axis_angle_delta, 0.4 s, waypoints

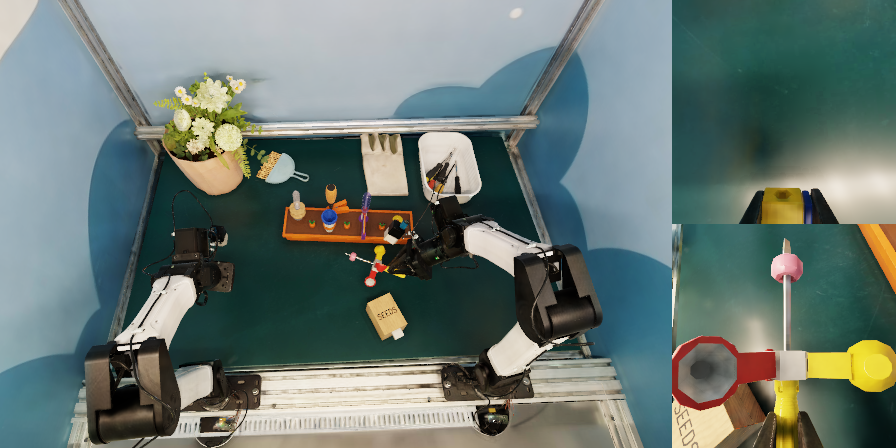R 264 -116 84, -7 76 -64, 90 -23 -37, 15. L 272 314 57, 41 -5 -91, -13 -99 0, 26. Camera -88 44 935, 49 -2 -87, -3 -100 1

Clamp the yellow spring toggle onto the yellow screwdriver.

right position: 0.0 1.4 2.0; rotation: 0.02 0.91 -0.42 6.2; gripper: 0.0
left position: 0.5 -1.8 0.8; rotation: 0.38 -0.33 -0.86 17.2; gripper: 0.0
